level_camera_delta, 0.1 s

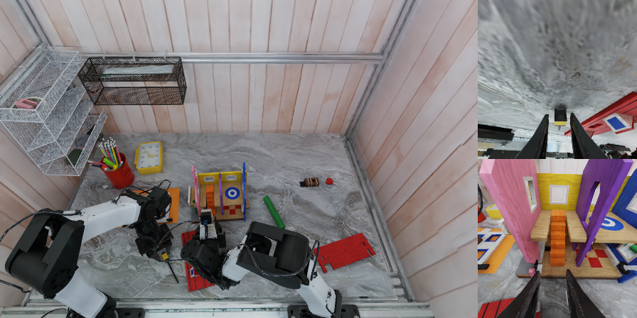R -99 824 404, -9 27 96, 100 0 10, 35. L -246 853 306, 15 97 -21, 83 -1 56, 32. Camera 877, 0 77 64, 100 0 0

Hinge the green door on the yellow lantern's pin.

R500500500500500500499 L501504501499500500501
